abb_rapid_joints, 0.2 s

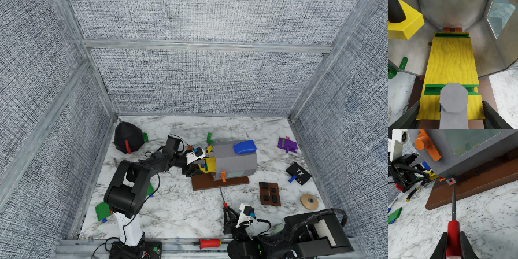R joints 94 96 11 42 70 73, 146 -70 55, 92 31 -23, 16 -85 -50, 16. L joints -19 106 59 -6 50 45, 341 41 88, 9 -85 -51, -99 -12 2, 72. Camera -92 98 900, 63 -3 -78, -1 -100 3
T_ROB_R: MoveAbsJ [93.5,95.8,10.7,42.3,70.0,72.7], vmax, fine, tool0;
T_ROB_R: g_MoveTo 16.3;
T_ROB_L: MoveAbsJ [-19.3,106.4,58.8,-6.4,50.3,45.3], vmax, fine, tool0;
T_ROB_L: g_MoveTo 72.1;

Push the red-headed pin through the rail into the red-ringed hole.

T_ROB_R: g_MoveTo 2.4;
T_ROB_L: MoveAbsJ [-19.3,106.8,59.4,-6.4,51.2,46.3], vmax, fine, tool0;
T_ROB_L: g_MoveTo 68.9;
